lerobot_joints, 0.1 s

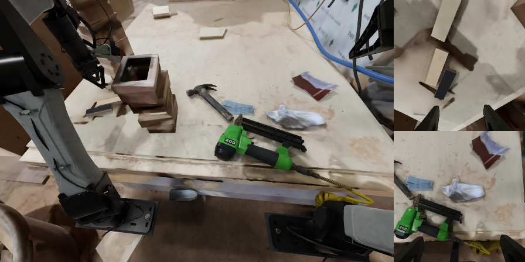R joints -13 78 98 -83 -6 -10, 280 -297 304, 45 0 -89, -2 -100 -1, 92. L joints 23 127 126 -90 0 67, 387 416 144, -2 -2 -100, -69 -72 3, 55. Camera -21 11 460, 56 9 -82, 10 -99 -5
{"right_j1.pos": -12.8, "right_j2.pos": 78.0, "right_j3.pos": 97.7, "right_j4.pos": -83.2, "right_j5.pos": -5.6, "right_j6.pos": -10.2, "right_grip.pos": 100, "left_j1.pos": 23.0, "left_j2.pos": 127.4, "left_j3.pos": 125.9, "left_j4.pos": -90.0, "left_j5.pos": 0.3, "left_j6.pos": 67.0, "left_grip.pos": 60}

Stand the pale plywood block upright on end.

{"right_j1.pos": -12.8, "right_j2.pos": 78.0, "right_j3.pos": 97.7, "right_j4.pos": -83.2, "right_j5.pos": -5.6, "right_j6.pos": -10.2, "right_grip.pos": 100, "left_j1.pos": 20.4, "left_j2.pos": 137.7, "left_j3.pos": 131.8, "left_j4.pos": -85.9, "left_j5.pos": -9.3, "left_j6.pos": 81.9, "left_grip.pos": 59}
